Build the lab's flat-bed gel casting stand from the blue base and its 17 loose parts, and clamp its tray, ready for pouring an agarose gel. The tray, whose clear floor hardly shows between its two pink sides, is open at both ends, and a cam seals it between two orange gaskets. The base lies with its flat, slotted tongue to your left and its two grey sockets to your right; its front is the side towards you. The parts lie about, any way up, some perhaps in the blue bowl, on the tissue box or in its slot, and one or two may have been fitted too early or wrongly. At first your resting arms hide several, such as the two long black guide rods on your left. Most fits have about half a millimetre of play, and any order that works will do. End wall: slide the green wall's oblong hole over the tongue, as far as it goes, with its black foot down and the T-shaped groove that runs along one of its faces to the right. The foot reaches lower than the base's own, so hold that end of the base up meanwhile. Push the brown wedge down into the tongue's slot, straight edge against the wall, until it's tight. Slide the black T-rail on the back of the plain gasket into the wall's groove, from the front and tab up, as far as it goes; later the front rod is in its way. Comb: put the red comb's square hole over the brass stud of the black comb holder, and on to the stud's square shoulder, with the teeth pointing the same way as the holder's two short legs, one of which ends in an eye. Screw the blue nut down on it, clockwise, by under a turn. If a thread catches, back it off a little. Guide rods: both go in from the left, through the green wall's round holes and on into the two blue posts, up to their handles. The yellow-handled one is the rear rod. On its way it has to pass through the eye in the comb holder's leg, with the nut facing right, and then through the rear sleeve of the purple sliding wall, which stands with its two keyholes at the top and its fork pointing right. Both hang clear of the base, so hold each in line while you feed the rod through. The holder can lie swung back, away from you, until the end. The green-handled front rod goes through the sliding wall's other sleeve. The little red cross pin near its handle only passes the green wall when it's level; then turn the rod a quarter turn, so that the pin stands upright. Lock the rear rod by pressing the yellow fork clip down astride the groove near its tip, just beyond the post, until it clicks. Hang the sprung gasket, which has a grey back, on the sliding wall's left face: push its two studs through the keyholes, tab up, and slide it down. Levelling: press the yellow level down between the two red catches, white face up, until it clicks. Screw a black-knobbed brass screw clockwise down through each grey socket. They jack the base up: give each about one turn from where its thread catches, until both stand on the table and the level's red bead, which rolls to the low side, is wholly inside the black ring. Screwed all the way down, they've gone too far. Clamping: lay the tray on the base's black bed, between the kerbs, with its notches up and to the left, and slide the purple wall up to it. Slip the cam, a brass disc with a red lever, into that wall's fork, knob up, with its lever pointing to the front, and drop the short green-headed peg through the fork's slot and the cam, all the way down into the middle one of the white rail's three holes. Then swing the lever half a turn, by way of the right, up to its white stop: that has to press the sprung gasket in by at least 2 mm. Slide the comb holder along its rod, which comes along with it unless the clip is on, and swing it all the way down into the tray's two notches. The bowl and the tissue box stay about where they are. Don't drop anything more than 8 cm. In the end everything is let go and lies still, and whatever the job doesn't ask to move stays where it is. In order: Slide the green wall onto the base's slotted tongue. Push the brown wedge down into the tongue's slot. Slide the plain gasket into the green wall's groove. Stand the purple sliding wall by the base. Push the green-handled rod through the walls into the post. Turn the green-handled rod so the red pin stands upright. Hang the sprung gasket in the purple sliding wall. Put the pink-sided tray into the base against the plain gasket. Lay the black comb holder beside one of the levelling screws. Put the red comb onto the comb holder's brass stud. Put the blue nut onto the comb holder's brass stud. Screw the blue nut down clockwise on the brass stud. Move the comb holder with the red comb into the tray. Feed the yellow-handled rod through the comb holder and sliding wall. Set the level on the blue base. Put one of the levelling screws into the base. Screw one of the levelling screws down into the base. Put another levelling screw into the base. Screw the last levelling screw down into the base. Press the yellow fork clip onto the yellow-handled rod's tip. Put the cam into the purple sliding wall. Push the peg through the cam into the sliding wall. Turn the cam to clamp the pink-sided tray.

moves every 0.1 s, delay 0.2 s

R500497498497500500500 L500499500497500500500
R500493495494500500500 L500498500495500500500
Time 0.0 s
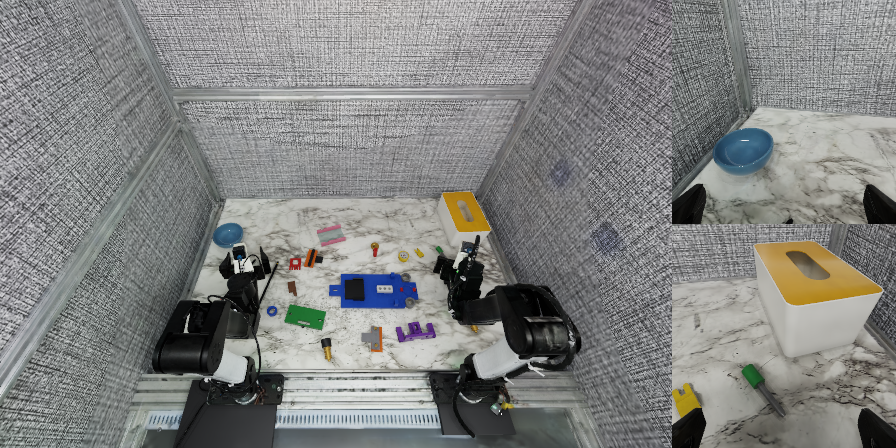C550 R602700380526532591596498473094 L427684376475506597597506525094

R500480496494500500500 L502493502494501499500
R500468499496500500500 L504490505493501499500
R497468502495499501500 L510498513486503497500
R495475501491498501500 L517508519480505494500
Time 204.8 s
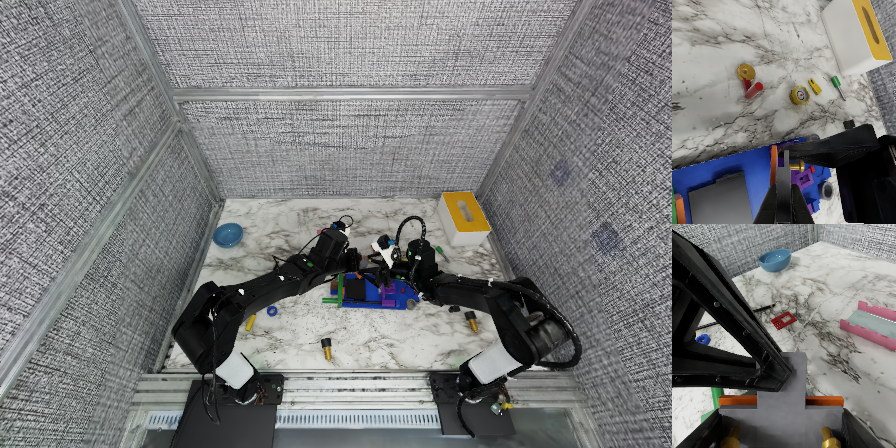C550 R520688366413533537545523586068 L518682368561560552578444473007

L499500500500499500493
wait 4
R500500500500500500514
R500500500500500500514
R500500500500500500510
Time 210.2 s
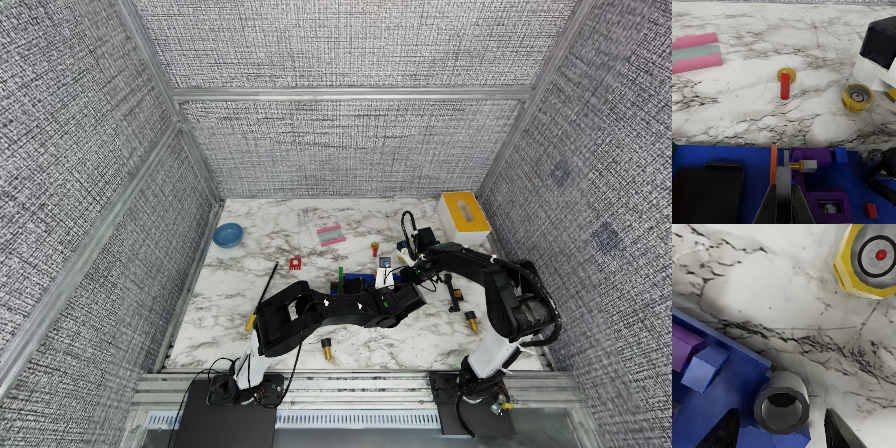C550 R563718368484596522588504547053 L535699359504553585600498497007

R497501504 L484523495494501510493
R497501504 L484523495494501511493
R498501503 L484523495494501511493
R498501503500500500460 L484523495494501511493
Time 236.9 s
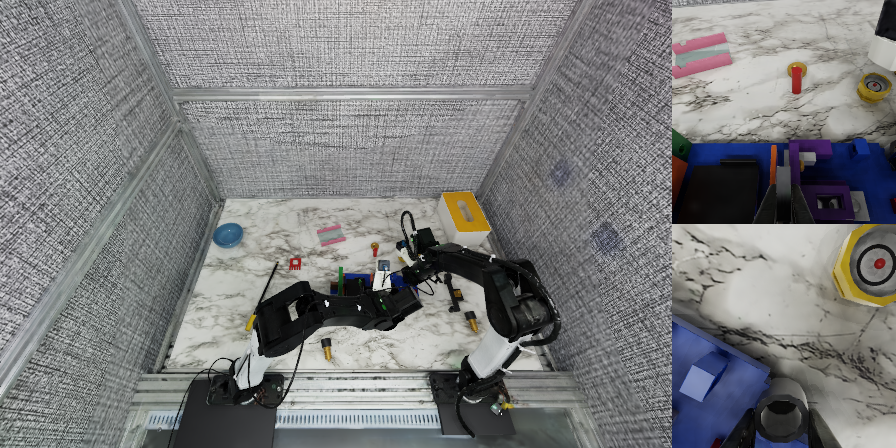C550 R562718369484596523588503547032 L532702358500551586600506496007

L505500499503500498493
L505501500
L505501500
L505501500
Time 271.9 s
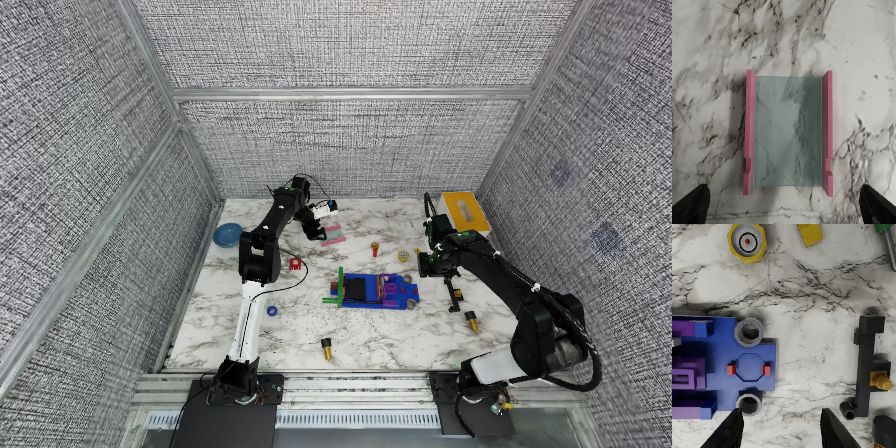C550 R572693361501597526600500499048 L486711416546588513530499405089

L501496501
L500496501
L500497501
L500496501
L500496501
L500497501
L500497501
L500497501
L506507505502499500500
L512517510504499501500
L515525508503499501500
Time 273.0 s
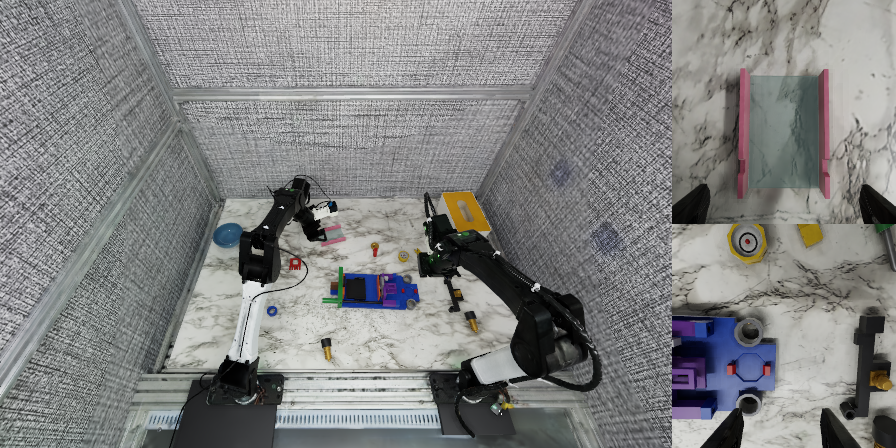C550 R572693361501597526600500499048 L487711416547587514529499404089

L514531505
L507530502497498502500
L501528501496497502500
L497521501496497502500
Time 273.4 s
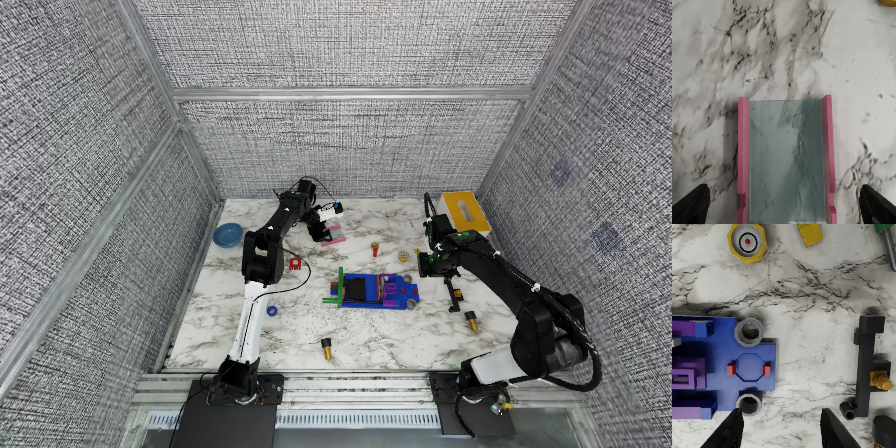C550 R572693361501597526600500499048 L493714418548586516527503404089

L496513502498497502500
L496510502498497502500
L496510502498497502500
L496510502498497502500
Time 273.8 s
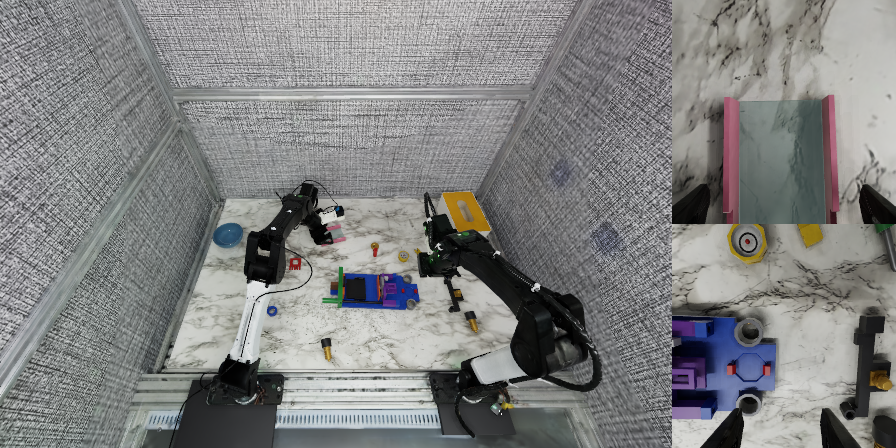C550 R572693361501597526600500499048 L493717417548587515527501404089

L496510502498497502500
L496509501498498502500
L497507500
L498503500
hold
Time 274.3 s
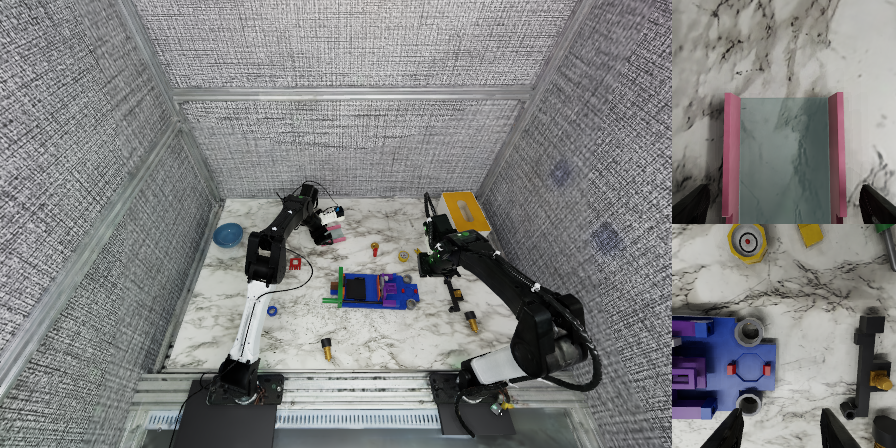C550 R572693361500597526600500499048 L492719418546587515529501404089

hold
hold
hold
hold
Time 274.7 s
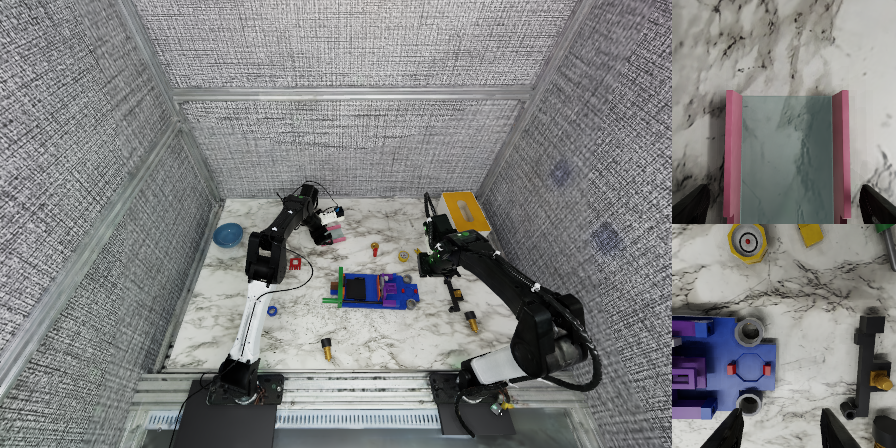C550 R572693361500597526600500499048 L492719418546588515529501404089

L500500500500500500477
L500500500500500500477
L500500500501500500488
hold
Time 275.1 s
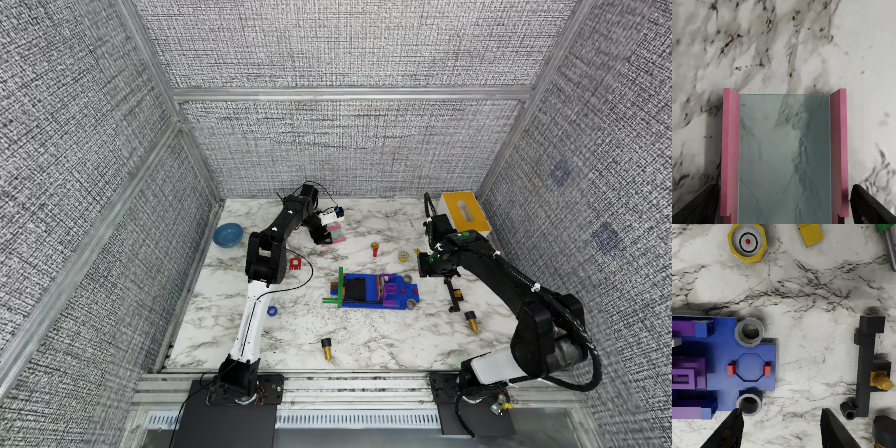C550 R572693361500597526600500499048 L492719418546588514529500404070

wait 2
L500491496498500500500
L499482492496500501500
L509464485496502501500
L519450481498503501500
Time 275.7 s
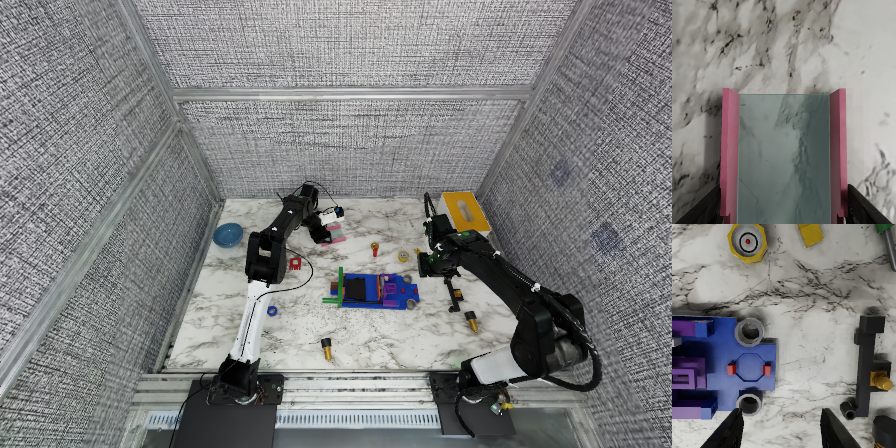C550 R572693361500597526600500499048 L491719417545588513529499404070

L536443465499507500500
L549439450500510500500
L554435436501512500500
L553429432505512498500
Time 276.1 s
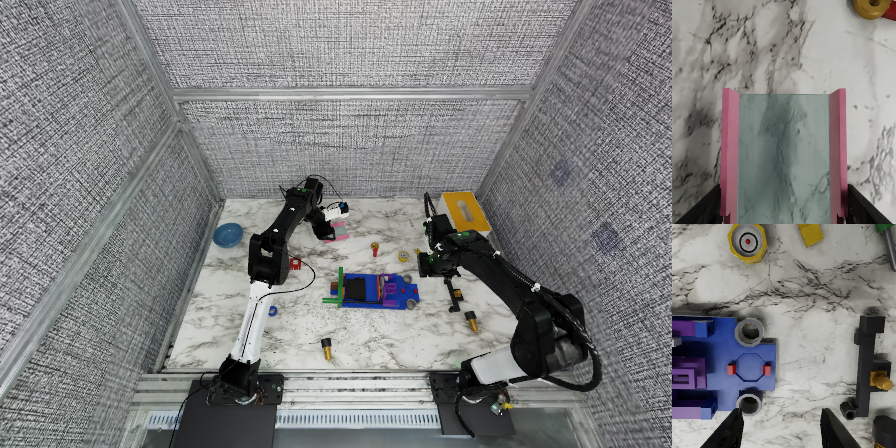C550 R572693361500597526600500499048 L499709410544589508524497403070

L544438427506511497500
L537451426507511497500
L528470427507510496500
L524484429507510496500
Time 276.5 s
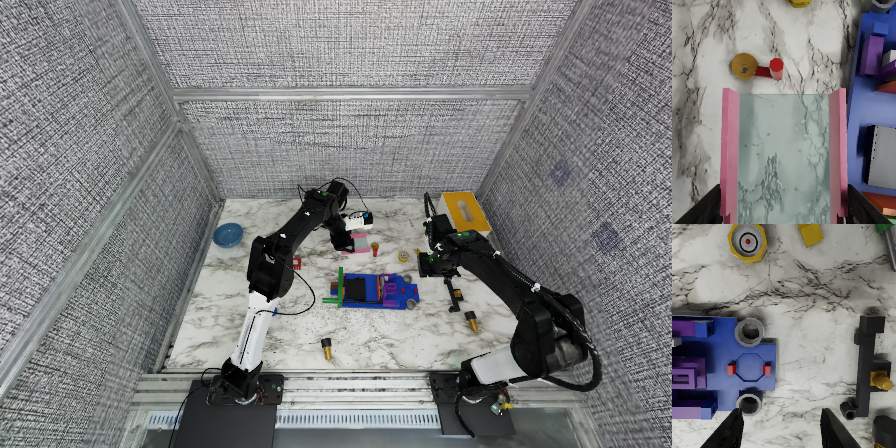C550 R572693361500597526600500499048 L515694384544590501509497400070

L514499444507508495500
L510507460507506495500
L506510484507503495500
L505509501506501495500
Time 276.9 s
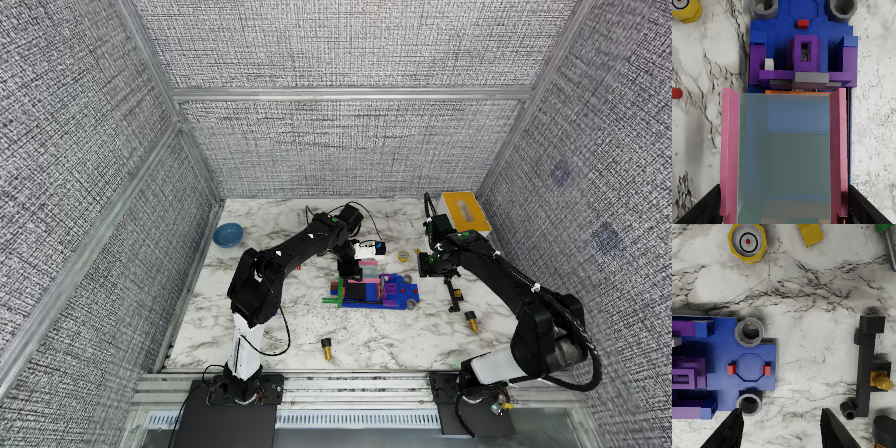C550 R572693361500597526600500499048 L519698359542590495497496400070

L505503507506500495500
L503501505504500496500
L502498503503500497500
L502494503502500498500
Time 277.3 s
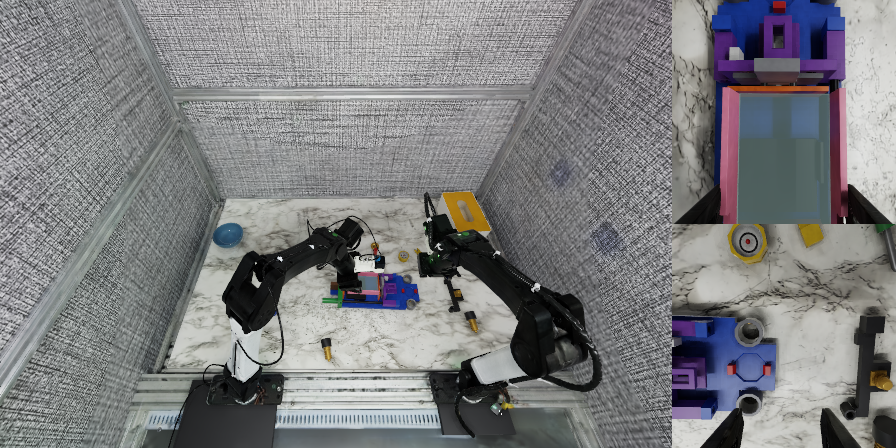C550 R572693361500597526600500499048 L518704357543590496496498400070

L503491505503500497500
L503491504502500498500
L502491504502500498500
L502491504502500498500
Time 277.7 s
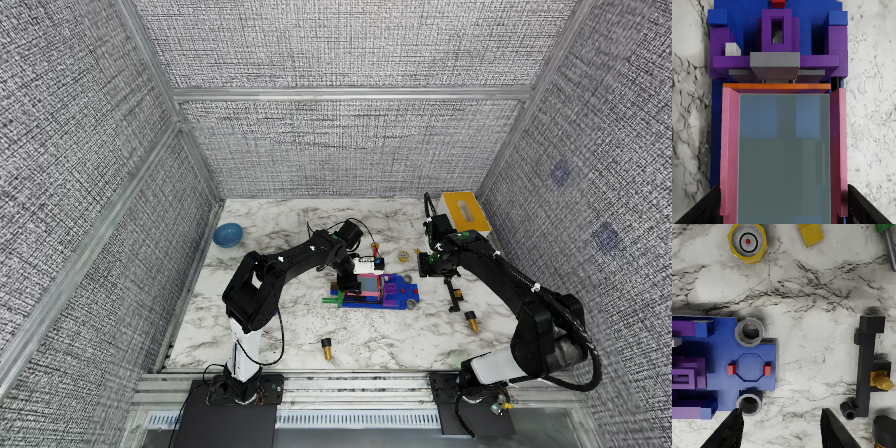C550 R572693361500597526600500499048 L518705357543590496496498400070

L502491503502500498500
L502491503502500498500
L502491503
L502492503
L502492503
L502493502
L502495501
L501497500
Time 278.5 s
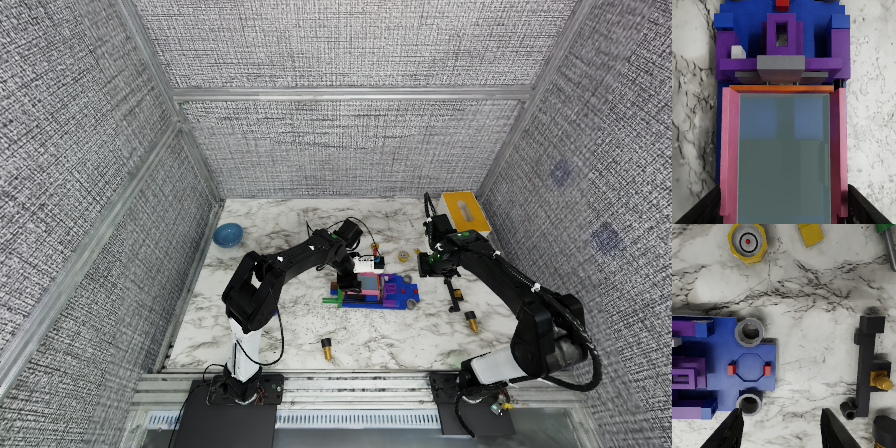C550 R572693361500597526600500499048 L518703358544590498496499400070

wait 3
L499507502
L496513505501500499500
L495520502500499500500
L493528497
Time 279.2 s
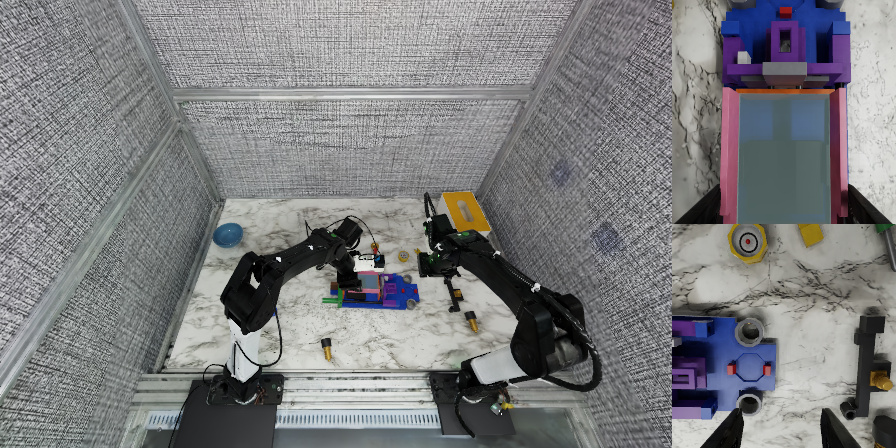C550 R572693361500597526600500499048 L519702359545589500497501400070

L494524493497501502500
L496518495497501502500
L498512497
L498513496
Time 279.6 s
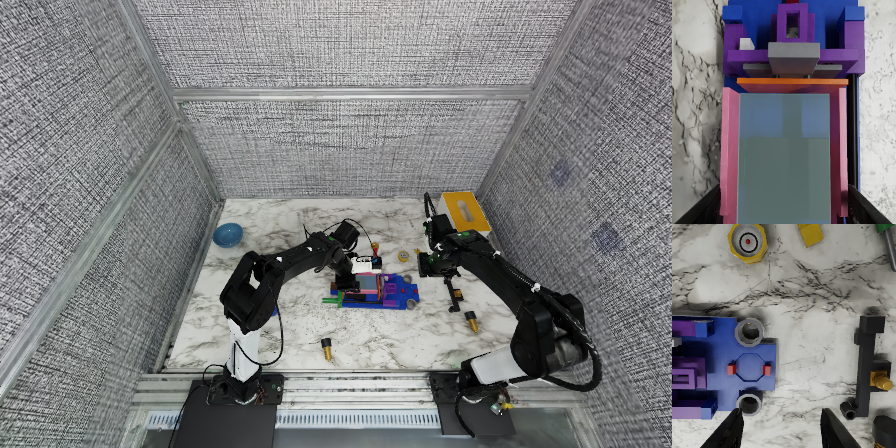C550 R572693361500597526600500499048 L518706359546589500498501400070

L498513496
L498513496497501502500
L497513496497500502500
L497513496497500502500
L498511496
L498507497
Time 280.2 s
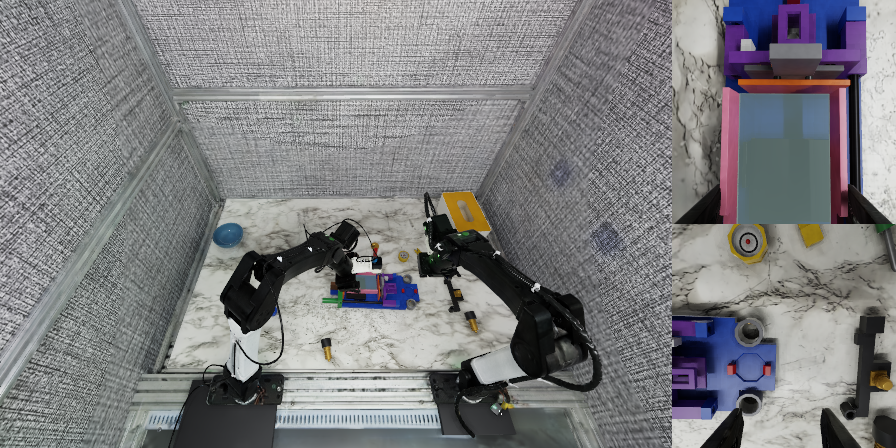C550 R572693361500597526600500499048 L517707359545589500497501400070

L499503498
hold
hold
hold
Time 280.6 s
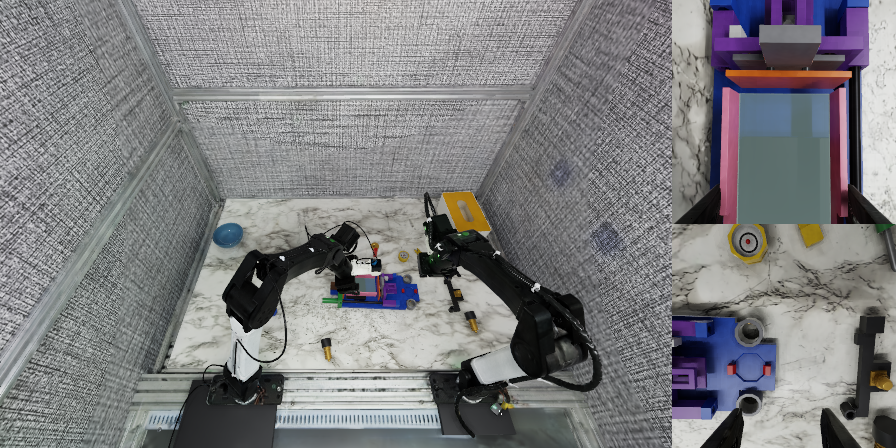C550 R572693361500597526600500499048 L517709358544590498497499400070

hold
L502500498500501500500
L503502497
L503502497
L502502498
L501502498
L501501499
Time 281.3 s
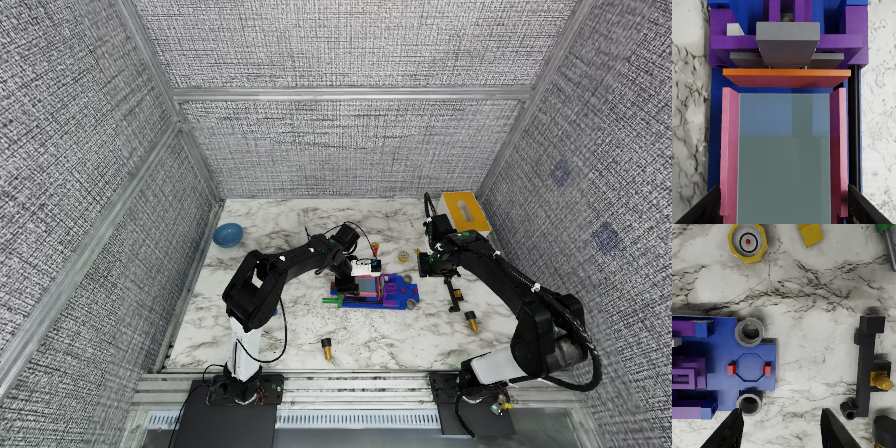C550 R572693361500597526600500499048 L517710358544590498497499400070

L501502499
L500503500
L500504499
L500505499
L501504499
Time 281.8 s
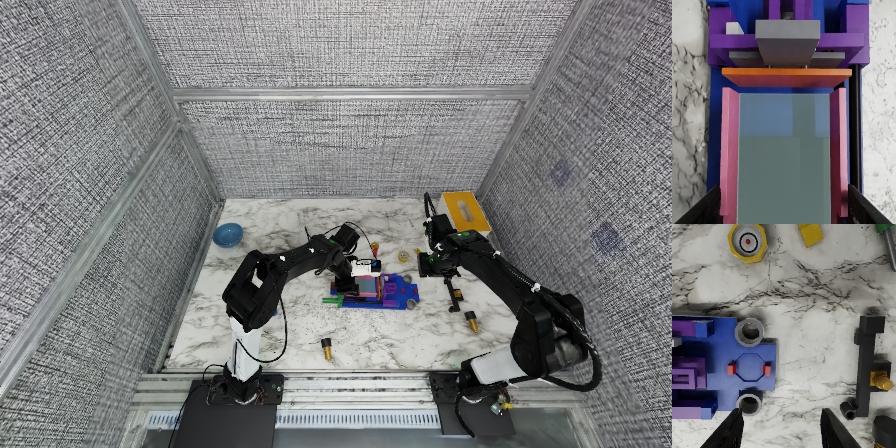C550 R572693361500597526600500499048 L517710358544590498497499400070

L501504500
L501504500
L500504500501501500500
L496505500
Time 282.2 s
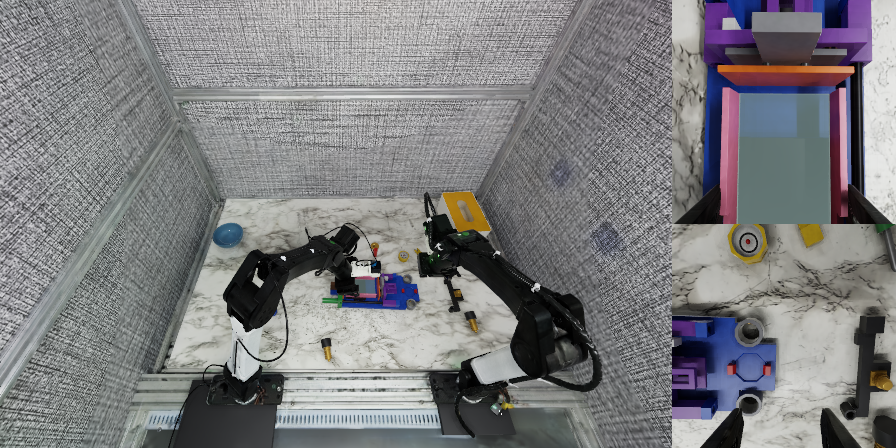C550 R572693361500597526600500499048 L517711358544590498497499400070

L492505501500500501500
L493503501
L495501499
L495501499
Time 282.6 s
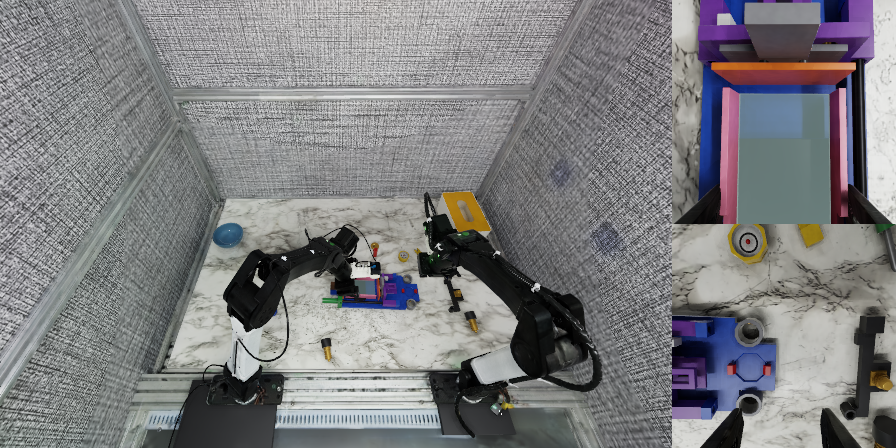C550 R572693361500597526600500499048 L517712358545589498496500400070

L495501499
L495501499
L495501499
L495501499
L495501499
L495501499
L496502499
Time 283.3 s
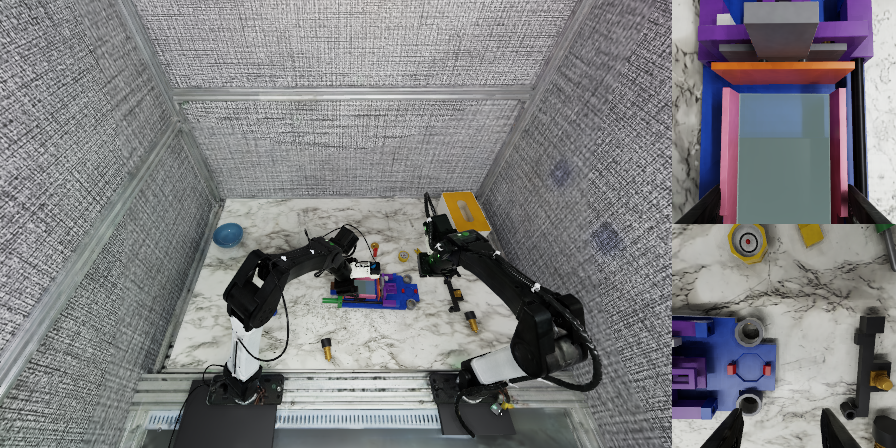C550 R572693361500597526600500499048 L517712358545589498496500400070

L496501499
L497501500
L497501500
L497501500
L497501500
L497501500
L498501500
L498501500
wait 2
R507497498498510501500 L499501499500500500510
R514494497497521502500 L499500499500500500510
R523497497497537503500 L492487497498500501507
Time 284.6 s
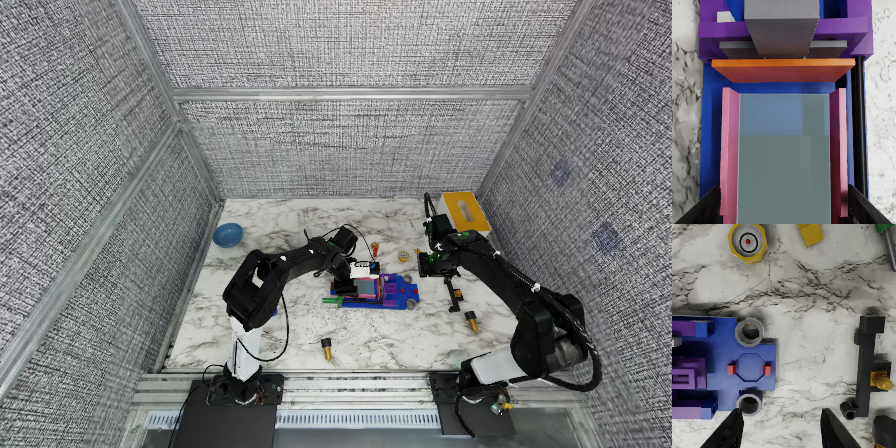C550 R572693361500597526600500498048 L515713358544590498496500400073

R531504497496549503500 L486472496497499501500
R539514494495560502512 L476456498495491504500
R542520494496566501512 L470443502494483505500
R544524492497568499507 L465439507492465508500
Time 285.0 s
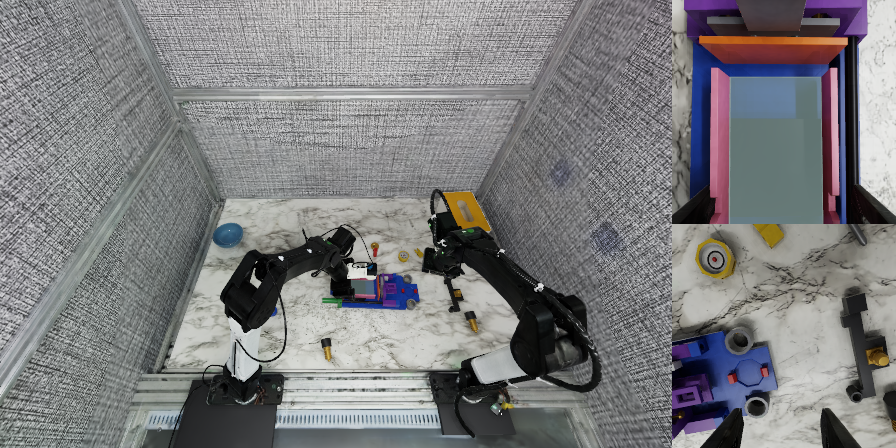C550 R578692361505597523592504461054 L511710357541591496499496400079

R544527490498567498500 L463440510492450510500
R544532486498565497500 L461452511494439510500
R544534484499562496500 L459464511496433509500
R539534485499552495500 L457478510499431507500
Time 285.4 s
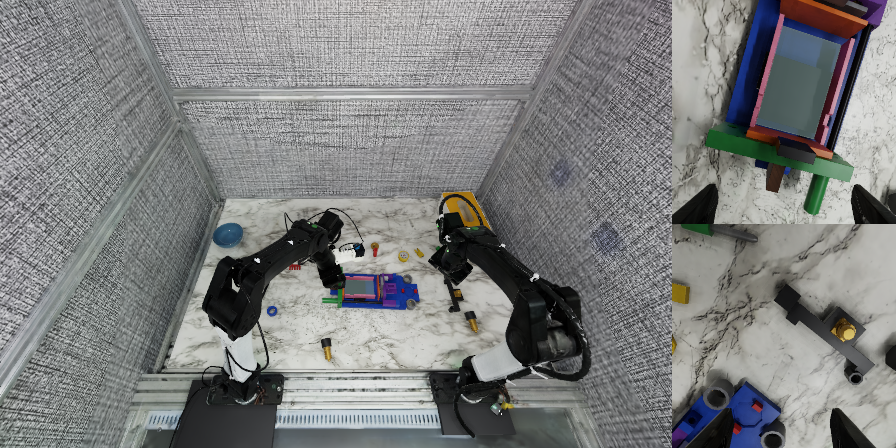C550 R589698360516598514550505414060 L498694360530595504539491408079

R534532486499542494500 L457487511502430505500
R525527487497526495500 L458499509505433503500
R519523486496514496500 L460506509507435501500
R513516488496507496500 L468509508509447500500
